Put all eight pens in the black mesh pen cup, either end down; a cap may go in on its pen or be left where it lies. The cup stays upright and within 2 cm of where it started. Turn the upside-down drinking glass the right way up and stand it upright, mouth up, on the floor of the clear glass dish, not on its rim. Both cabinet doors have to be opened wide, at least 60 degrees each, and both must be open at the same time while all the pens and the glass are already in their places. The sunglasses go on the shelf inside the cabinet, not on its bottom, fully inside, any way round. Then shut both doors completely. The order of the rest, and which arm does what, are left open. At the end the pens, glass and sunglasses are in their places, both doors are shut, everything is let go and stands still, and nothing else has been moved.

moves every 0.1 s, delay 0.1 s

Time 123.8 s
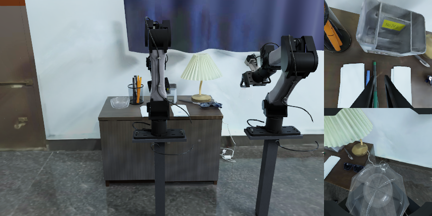C520 R602592581476559577596501529060 L497610594509583555598482512023

L501519483488498496500
L502517483489498497500
L501515484490498497500
L501515484490498498500
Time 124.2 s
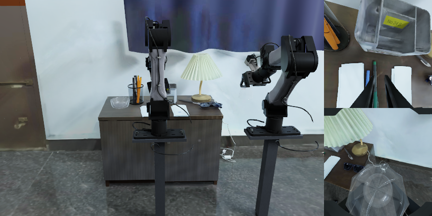C520 R602592581476559577596501529060 L497611594510584553597480512023

L501515485490498498500
L501513486491499498500
L501509490494499498500
L500504494497499499500
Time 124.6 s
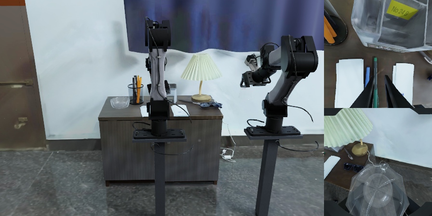C520 R602592581476559577596501529060 L498614591511587547597480514023

L500502498
hold
hold
hold
